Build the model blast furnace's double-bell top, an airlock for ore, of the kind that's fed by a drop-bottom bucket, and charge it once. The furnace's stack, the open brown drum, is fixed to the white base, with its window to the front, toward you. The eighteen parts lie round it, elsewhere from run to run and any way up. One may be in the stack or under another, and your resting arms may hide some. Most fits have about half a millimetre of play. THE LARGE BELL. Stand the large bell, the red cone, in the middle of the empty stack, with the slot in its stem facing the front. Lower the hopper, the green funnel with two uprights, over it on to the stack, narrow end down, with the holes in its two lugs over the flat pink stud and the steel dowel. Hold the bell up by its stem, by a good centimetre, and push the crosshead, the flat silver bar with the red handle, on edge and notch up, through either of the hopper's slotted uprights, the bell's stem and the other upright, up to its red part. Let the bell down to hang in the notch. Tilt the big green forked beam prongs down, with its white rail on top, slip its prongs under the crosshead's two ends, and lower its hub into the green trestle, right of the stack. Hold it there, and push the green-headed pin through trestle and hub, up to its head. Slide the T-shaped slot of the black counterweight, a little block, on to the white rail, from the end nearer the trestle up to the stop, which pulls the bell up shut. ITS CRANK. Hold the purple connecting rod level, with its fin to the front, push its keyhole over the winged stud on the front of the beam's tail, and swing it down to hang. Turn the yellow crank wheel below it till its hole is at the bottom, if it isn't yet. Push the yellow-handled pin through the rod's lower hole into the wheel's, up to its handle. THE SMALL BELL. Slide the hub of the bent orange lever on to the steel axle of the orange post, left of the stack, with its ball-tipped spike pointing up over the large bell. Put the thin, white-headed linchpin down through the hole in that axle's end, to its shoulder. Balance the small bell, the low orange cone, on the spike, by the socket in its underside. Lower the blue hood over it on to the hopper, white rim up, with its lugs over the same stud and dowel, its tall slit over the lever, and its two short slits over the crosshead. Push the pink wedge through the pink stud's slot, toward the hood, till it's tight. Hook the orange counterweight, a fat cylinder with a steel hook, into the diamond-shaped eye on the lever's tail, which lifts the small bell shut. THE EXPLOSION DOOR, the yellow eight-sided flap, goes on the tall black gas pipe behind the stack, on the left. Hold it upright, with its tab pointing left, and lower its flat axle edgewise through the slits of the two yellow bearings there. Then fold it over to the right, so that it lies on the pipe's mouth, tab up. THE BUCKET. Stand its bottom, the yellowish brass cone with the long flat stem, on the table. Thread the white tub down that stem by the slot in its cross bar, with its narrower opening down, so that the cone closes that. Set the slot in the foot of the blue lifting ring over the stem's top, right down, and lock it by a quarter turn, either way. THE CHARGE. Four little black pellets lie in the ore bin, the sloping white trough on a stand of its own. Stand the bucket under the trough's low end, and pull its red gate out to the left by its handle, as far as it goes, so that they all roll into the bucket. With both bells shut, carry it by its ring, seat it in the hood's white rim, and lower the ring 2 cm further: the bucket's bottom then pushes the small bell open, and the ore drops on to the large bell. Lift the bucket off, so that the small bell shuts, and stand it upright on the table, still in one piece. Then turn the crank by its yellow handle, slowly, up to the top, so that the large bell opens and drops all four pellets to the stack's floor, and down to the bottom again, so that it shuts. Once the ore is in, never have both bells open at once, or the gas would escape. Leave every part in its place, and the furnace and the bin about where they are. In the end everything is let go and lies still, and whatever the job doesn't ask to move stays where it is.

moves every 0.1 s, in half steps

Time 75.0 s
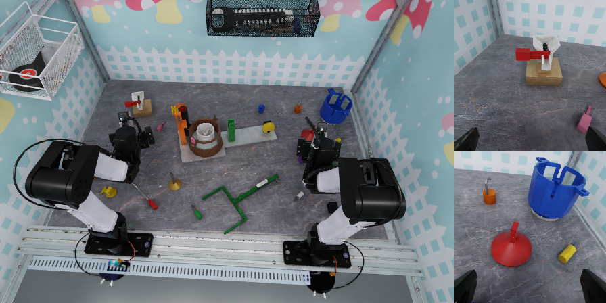C557 R581695392532533589594481473093 L413692399478532592597500523093

R500458498 L500454496498502500500
R500416496498498500500 L500410494
R497394476488494505500 L501390474486510499500
R494394460476488509500 L497402456472516500500
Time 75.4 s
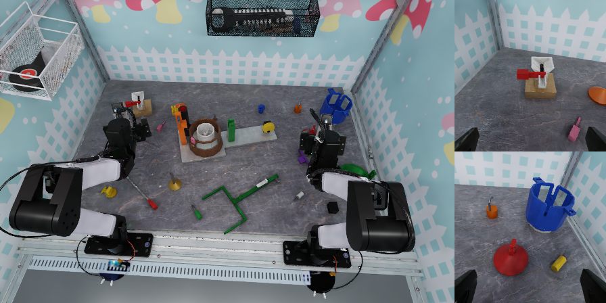C557 R581680391531531590595483473093 L413676398480529594598498521093

R492444434455484513500 L496458430448522501500
R491490418439482516500 L499504414432528502500
R485512409433480518500 L507522407428532502500
R481510405433478518500 L509516403430534500500
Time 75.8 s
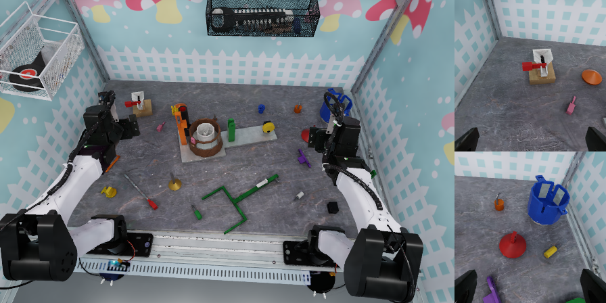C557 R581670381523549584597484483093 L411668388488549586599502512093

R479496405439478518500 L512504403436534500500
R477486407445478519500 L513492405440534499500
R475484409449480519500 L515490409446532499500
R475484413455480517500 L515488413450530497500
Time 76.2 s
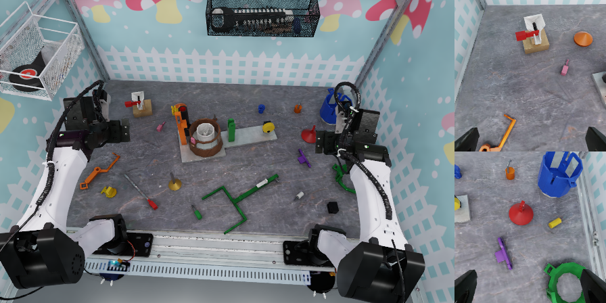C557 R580665370512569572599489494093 L410664377498569572600504499093

R478494435465484512500 L516500433462524498500
R481496443469486512500 L515502441466522498500
R483496449473488512500 L513500445470520498500
R488488457478490509500 L507488456478516497500
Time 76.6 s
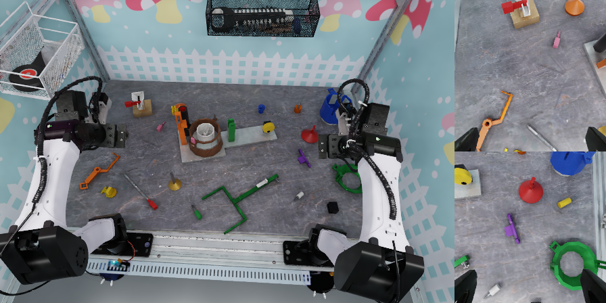C557 R578663362505579561600493501093 L411663370504580560599502490093

R488482463482490509500 L506482462482514497500
R488486469484490507500 L508484465484514497500
R490486471486492507500 L508486469486512497500
R491488476490494507500 L509488475490510499500
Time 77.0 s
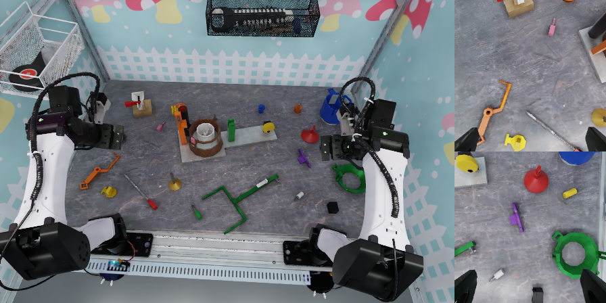C557 R577662358501583556600496504093 L411662366507584553599501485093

R491486476490494507500 L507488476490510499500
R491484478490494507500 L505484478490508499500
R493484480492496504500 L503484482492508498500
R493486484494496504500 L505486484494506498500
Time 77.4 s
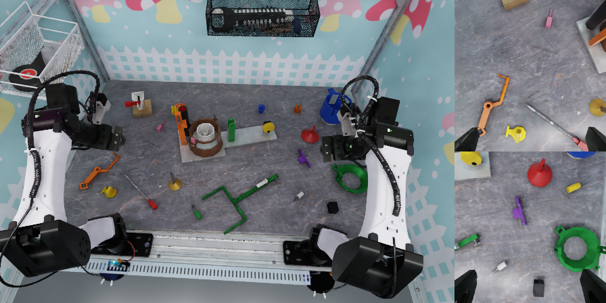C557 R577661356499585553600497506093 L411661364508587549598500483093

R493488484494496504500 L505488484494506496500
R495488488496498504500 L505488488496504496500
R496488492 L506488492
R496490494 L506488494
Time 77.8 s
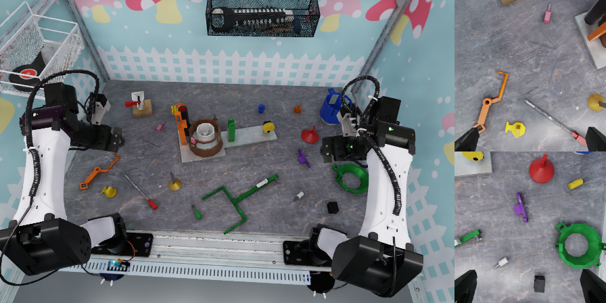C557 R577660355498586551600498507093 L411661363509588547598499482093

R496490494 L506488496
R496490496 L506488496
R496488496 L506488496
R496488496 L506488498
R496488496 L506488498
R496488496 L504488498
R496488496 L504488498
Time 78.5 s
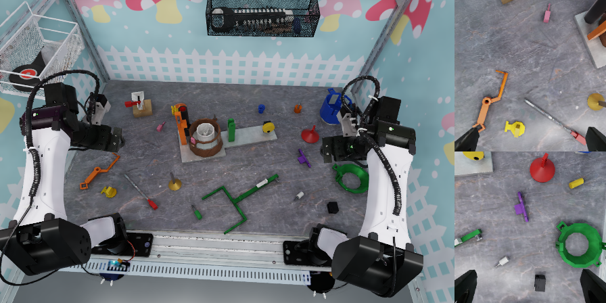C557 R576660355498586551600498507093 L411661363509588547598499482093

R496490498 L506488498
R498496498 L506488498
L504488498
L504488498
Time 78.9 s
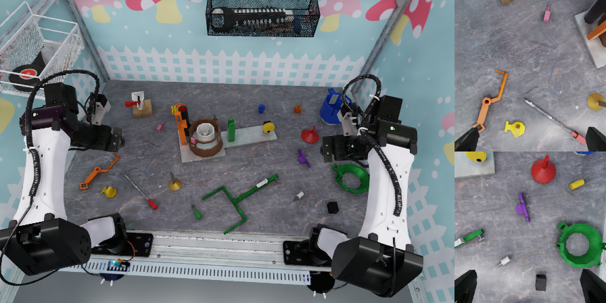C557 R576659355497586551600499507093 L411661363510588547598499482093

L504486498
L521476519498512500483
L536462540494522500483
L545456556490528503490
L549462555488528505486
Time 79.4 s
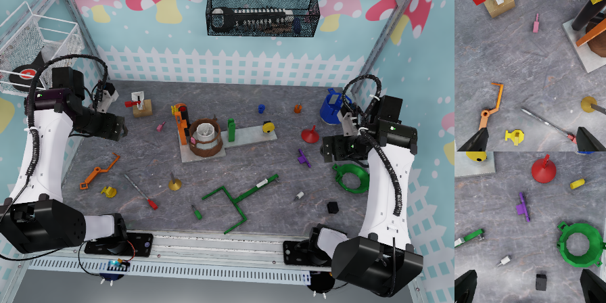C557 R576659355497586551600499507093 L416656371514589543596498472074

L551470547486528507486
L557478543484528507487
L559482543484528507494
L552488533486524507500
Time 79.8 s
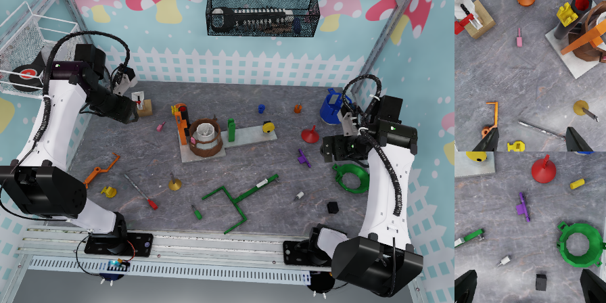C557 R576659355497586551600499507093 L426653382518592535590498457059

L550492527486524509485
L551496523486524509485
L560504527486526509482
L566516526484526509490
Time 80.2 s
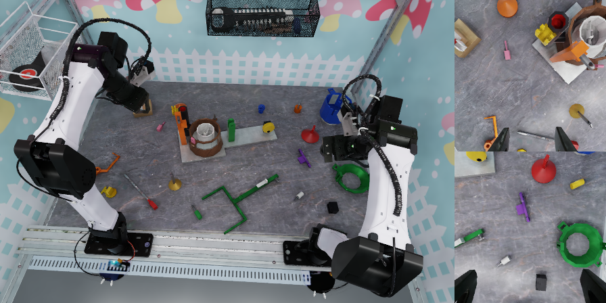C557 R576659355497586551600499507093 L436653389519594528584499446038

L551516515486520509494
L551520513488520509490
L555524513490520509491
L551520513492520508495
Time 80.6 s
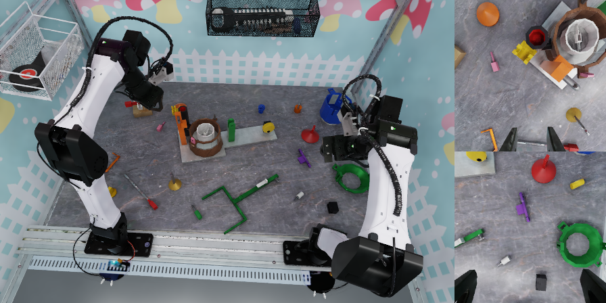C557 R576659355497586551600499507093 L446657394519596521578499437026

L557530511490520509500
L559534511491520511500
L563534510491522511500
L568540506491524511500
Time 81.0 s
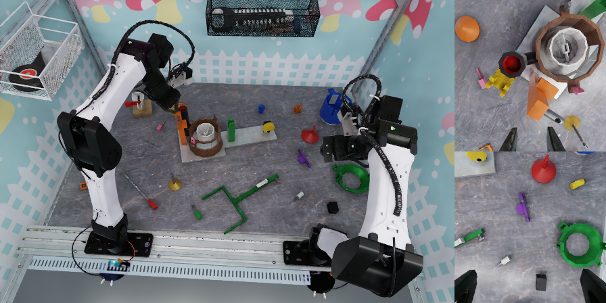C557 R576659355497586551600499507093 L457663397518597516570499429026

L568542502491522511500
L568544500491522511500
L546528499492516508500
L546538495490516509500
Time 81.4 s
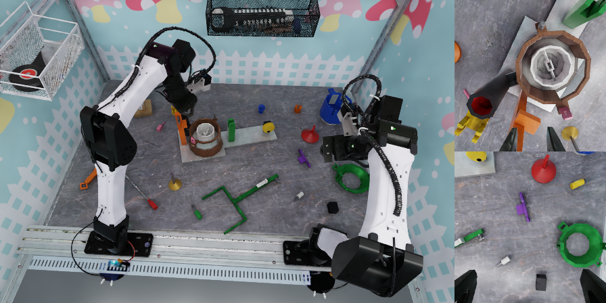C557 R576659355497586551600499507093 L468669399516598512562499422026

L546546493491516511500
L554546493493518510500
L542534492494516508500
L532532494494512506500
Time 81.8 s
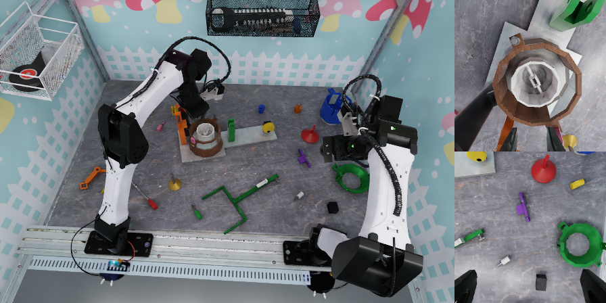C557 R576659355497586551600499507093 L476677398513599506556498417026

L520528499496508504500
L520528501498508504500
L516530501498506504500
L514530497498506504500
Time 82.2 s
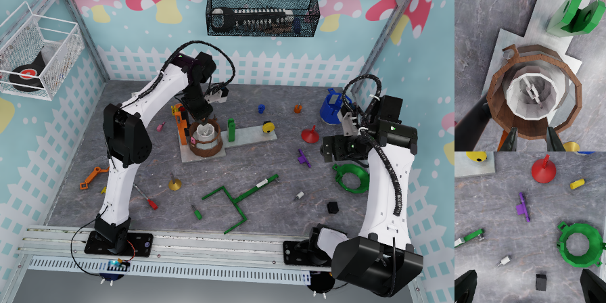C557 R576659355497586551600499507093 L479679399513599507554499416026

L508532496496504504500
L502534494494504504500
L502532494494504504500
L502528494494504504500
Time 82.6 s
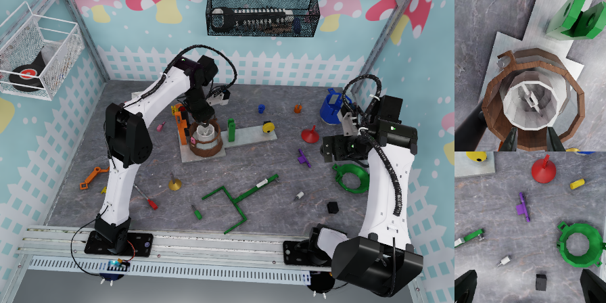C557 R576659355497586551600499507093 L480682399513599507553499415026

L502528492494502504500
L502528492494502504500
L499526490494502506500
L499518490494502504500
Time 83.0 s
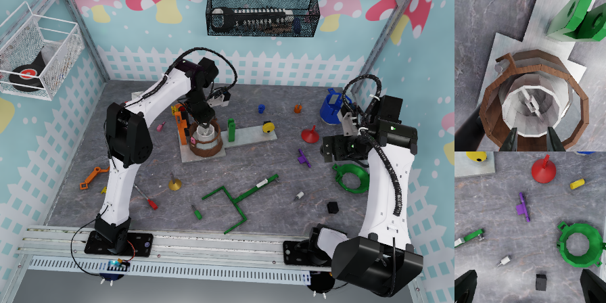C557 R576659355497586551600499507093 L480684400513599507553499415026

L499516490494502504500
L497516488494502504500
L497516488494502506500
L497514488494502506500
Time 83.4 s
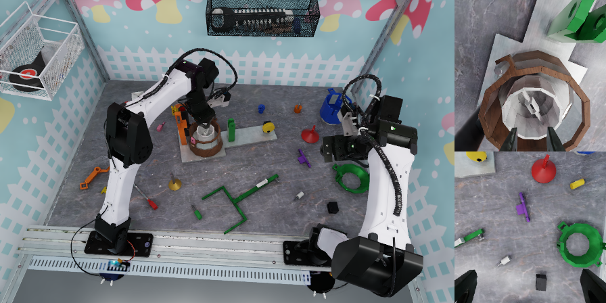C557 R576659355497586551600499507093 L480685400513599507553499415026

L497510488494502504500
L497510488494502504500
L497510488494502504500
L497510488494502504500
L497510488494502504500
L497510488494502504500
L497510490494502504500
L495510490494502504500
L496508494
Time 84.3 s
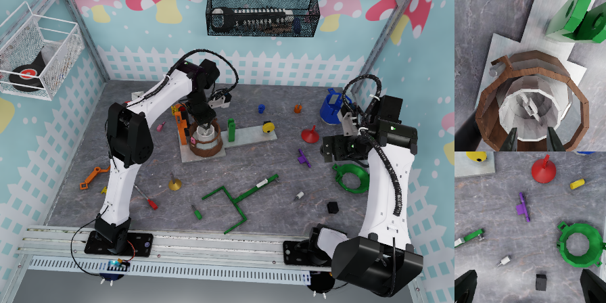C557 R576659355497586551600499507093 L480686399512599506553499415026

L496504494
L498504496
L498502496
L498502496
L498502496
L498502496
L498502496
L498502498
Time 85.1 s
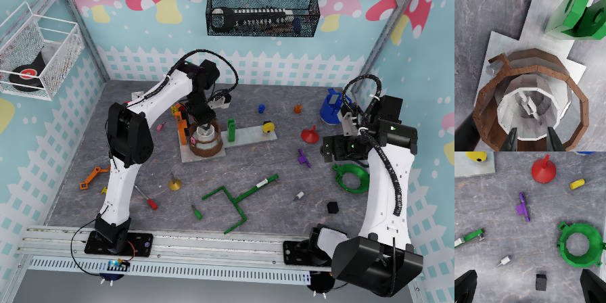C557 R576659355497586551600499507093 L480686399512599505552498415026

hold
hold
hold
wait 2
L500502502500484500500
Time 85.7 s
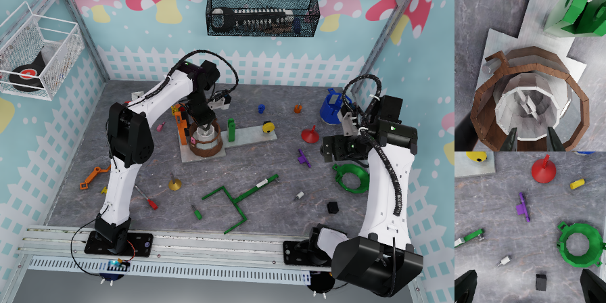C557 R576659355497586551600499507093 L480686399511599505552498415026

L500504504500470500500
L500508504498458502500
L500512504498452502500
L500514504496448502500
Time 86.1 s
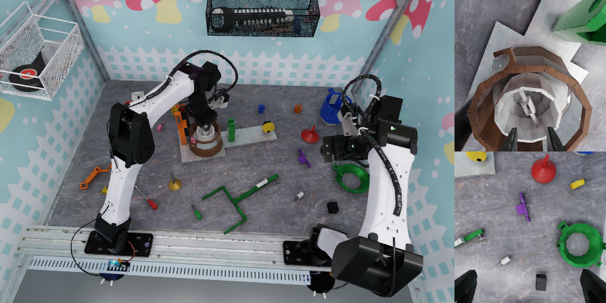C557 R576659355497586551600499507093 L480688398509599505566498424026

L500512506498446502500
L500512506498444502500
L500508508500444502500
L502502508502458500500
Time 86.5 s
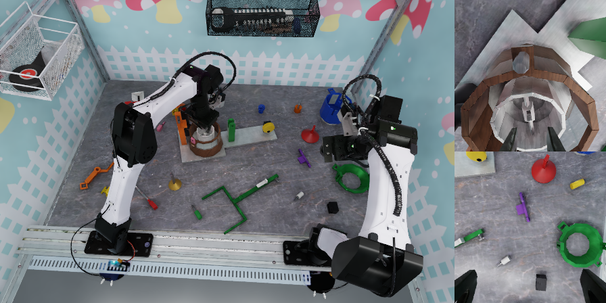C557 R576659355497586551600499507093 L480690398506600505581498442026

L502498508502472500500
L502494508502482500500
L500494508504490500500
L500496504502492500500
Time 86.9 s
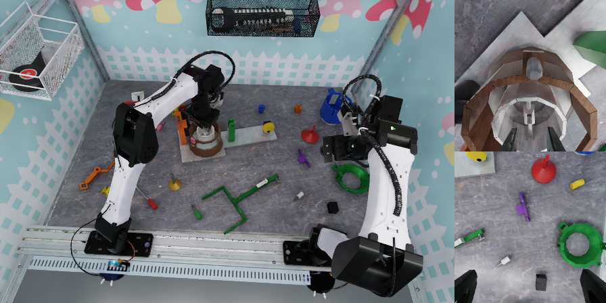C557 R576659355497586551600499507093 L480690398506600505586498449026

L498496502
L500496502
L500496502
L500496502
L500496502
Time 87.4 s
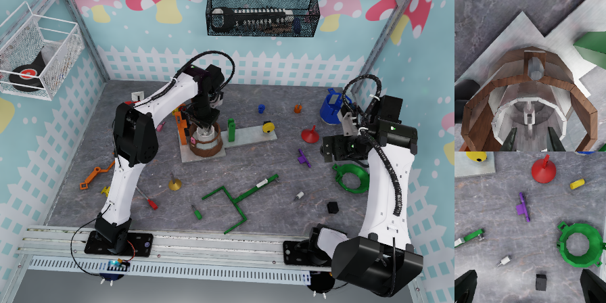C557 R576659355497586551600499507093 L480690398506600505586498449026

L500496502
L500496502
L500496502
L500496502
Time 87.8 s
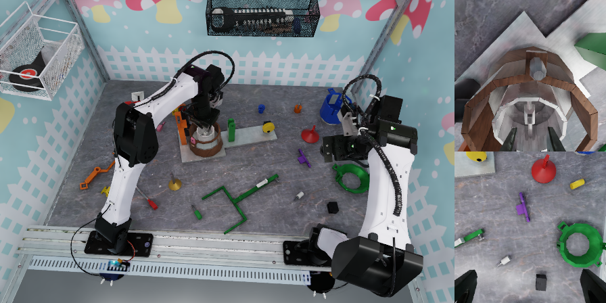C557 R576659355497586551600499507093 L480690398505600506587498451026

L500496502
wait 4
L500508500
L500518502
L500518502
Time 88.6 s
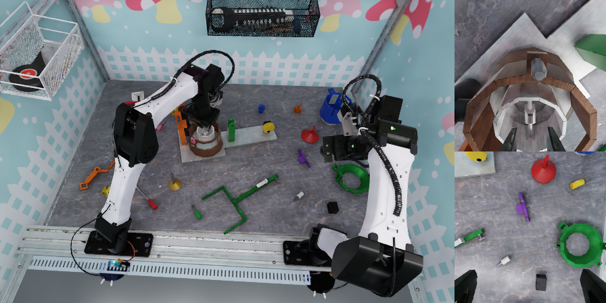C557 R576659355497586551600499507093 L480690399505600506587498451026

L498524500
L498526500
L498528500
L498528500
